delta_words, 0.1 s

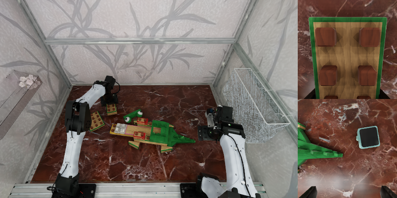R 288 705 360, 1 91 42, 100 0 -1, 79. L -270 839 659, -7 97 24, 97 0 26, 63. Camera 876, 0 77 64, 100 1 0

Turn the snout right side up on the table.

R right 0 close 1 L right 1 down 11 near 3 tipaway 0 close 42
